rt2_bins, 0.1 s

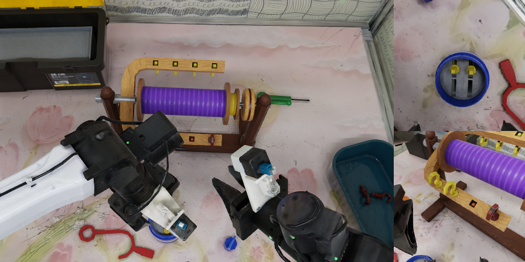R 194 -89 245, 70 59 -41, 62 -78 -8, 30. L 170 32 151, -10 -27 -96, -74 66 -11, 57. Camera -3 -11 843, 43 -4 -90, -1 -100 4

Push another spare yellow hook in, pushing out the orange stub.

0 128 128 128 130 125 131 169 125 126 123 131 131 128 93
